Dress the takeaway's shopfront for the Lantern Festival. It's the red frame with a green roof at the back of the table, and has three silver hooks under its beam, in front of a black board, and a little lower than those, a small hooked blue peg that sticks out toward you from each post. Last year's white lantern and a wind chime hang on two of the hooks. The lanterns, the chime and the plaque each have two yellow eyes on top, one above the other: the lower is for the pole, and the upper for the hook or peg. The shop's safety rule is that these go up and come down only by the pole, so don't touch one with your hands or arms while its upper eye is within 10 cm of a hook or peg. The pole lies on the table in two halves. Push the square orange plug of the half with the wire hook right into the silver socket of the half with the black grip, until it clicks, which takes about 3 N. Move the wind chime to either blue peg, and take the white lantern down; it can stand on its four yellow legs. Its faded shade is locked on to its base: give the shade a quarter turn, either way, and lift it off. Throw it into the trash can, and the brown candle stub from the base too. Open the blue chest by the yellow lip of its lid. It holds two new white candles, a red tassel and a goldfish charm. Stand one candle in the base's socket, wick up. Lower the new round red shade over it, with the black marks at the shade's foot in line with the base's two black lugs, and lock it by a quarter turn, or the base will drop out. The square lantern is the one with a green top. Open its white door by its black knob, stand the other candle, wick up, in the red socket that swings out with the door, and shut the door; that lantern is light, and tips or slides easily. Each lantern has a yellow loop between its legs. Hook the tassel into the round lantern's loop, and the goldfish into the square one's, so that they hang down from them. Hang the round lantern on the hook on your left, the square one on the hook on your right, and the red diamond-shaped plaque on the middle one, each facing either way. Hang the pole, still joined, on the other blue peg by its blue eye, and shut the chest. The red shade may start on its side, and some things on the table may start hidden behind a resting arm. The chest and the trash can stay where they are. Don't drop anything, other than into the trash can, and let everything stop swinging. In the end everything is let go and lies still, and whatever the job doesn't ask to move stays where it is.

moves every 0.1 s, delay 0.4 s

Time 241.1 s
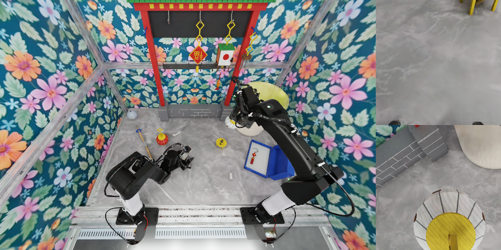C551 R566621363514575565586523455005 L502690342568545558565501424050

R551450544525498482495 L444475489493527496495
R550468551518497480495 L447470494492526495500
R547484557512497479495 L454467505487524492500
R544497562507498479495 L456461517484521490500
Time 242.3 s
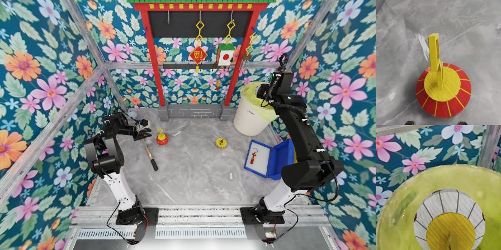C551 R607603397534539586593499463005 L442666369579557525523511403031

R502479503508498499495 L503501495492498490500
R503480503508498500495 L503501497492498490500
R503482503507499500495 L502501497493498491500
R502484502506499500495 L502498497495499493500
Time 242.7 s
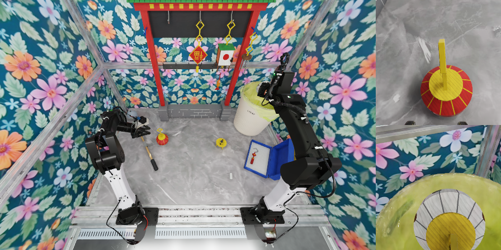C551 R608602399535536587593498464005 L442664369580556521519509402031

R500488500504499500495 L502496497498499496500
R499494500 L502495499
R500498499 L501497500
R500499498
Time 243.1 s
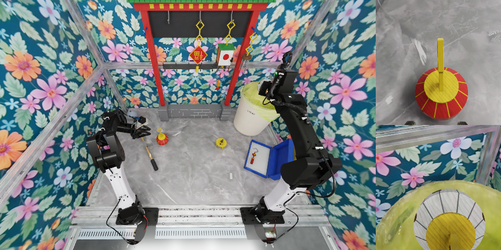C551 R609599400534532588593499465005 L442665368583553519521502402031

hold
hold
hold
hold
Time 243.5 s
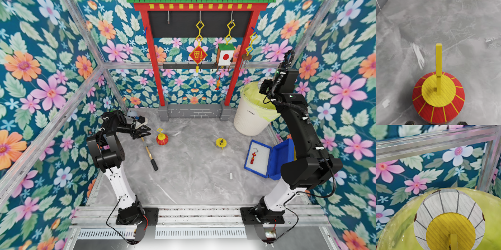C551 R609597401533530590594500466005 L442664368585550519521500402031

hold
hold
hold
R500500499500500500540
R500500499500500500540
R500500499500500500528
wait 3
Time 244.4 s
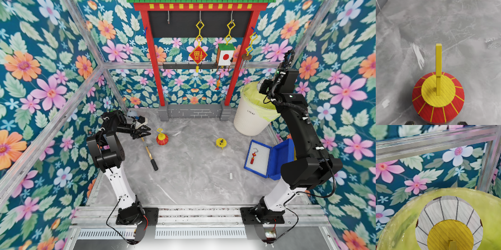C551 R609597401533530590594500466029 L442664368585550519522500402031

hold
hold
R501502500 L500502499
R500503500 L500502499
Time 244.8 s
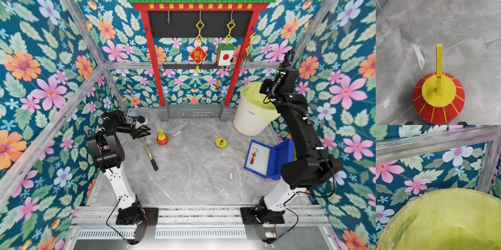C551 R609597401533530590594500466043 L442664368584550519522501402031

R500503500 L500502499
R500502500
hold
hold
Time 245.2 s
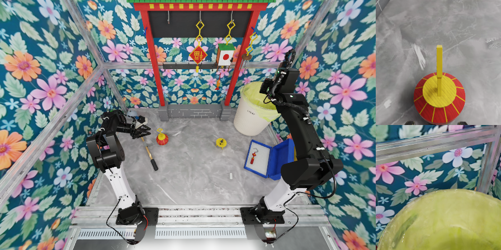C551 R609596400533529590594500466043 L442663368584550519522501402031

hold
R495499493 L509506505
R491497486 L517511511502500501500
R478506475497496499500 L528516513502501501500
R468513468495493498500 L537518514502502501500
R455529464491489497495 L533515512
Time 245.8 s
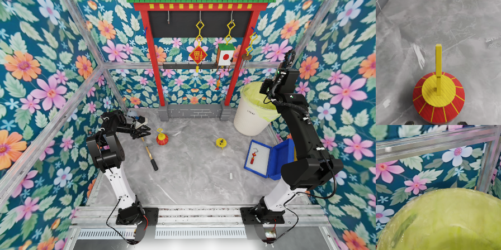C551 R609597400533530590594500465043 L442664368584550519522501402031

R450538465489487497495 L525512510502500500500
R449547467487486496494 L518508508502500499500
R449551468486485496500 L514506506
R450553469486485497494 L510503504
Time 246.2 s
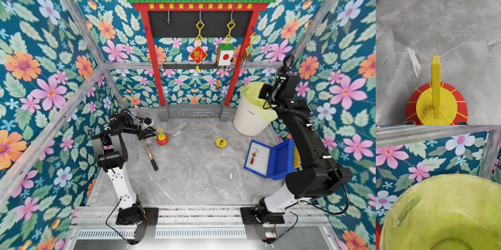C551 R603600392530533590595498469042 L451669369584551516519500402031

R450554469486484498495 L506500504
R452557470486483499495 L504497505
R454560471486482500500 L502496504
R457563474486482501500 L502496503
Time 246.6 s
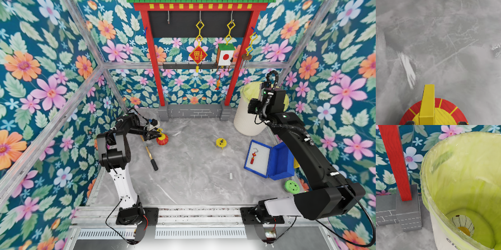C551 R587614380517544588599492485036 L457673370584551516519499402031

R459563478487481502500 L502496502
R464565482488481504500 L502497502
R468566484489481505500 L502497501
R474566485489483505500 L502498501
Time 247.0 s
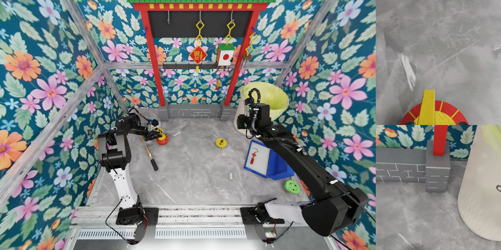C551 R574632369503556583599490503030 L458674371584551516519500402031

R477565487489484504500 L502498501
R483554490490488502500 L501498501
R489546492490492501500 L501498500
R492528495494495500500
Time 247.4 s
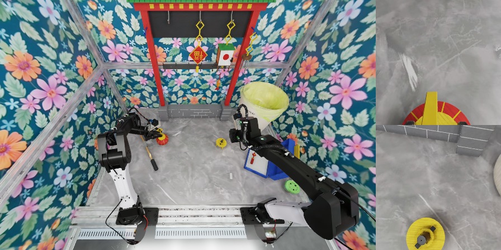C551 R566654362489568573598494520030 L458674371584551517519501402031

R493515498496496500500
R495510499497497500500
R495510499497498500500
R496511499497498500500
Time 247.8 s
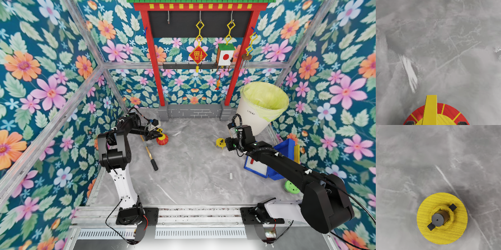C551 R562670358482574564595498530030 L458673371584551517519501402031

R496511498496498500500
R497510498496499500500
R498507497
R499503498
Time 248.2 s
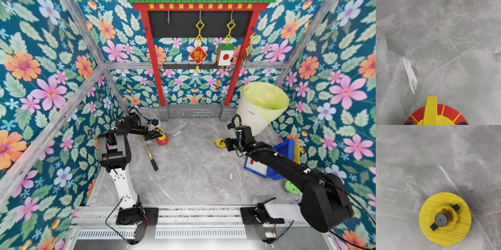C551 R562670358480574564595498531030 L459673371585550517519501402031

R500501498
R500501499
hold
hold
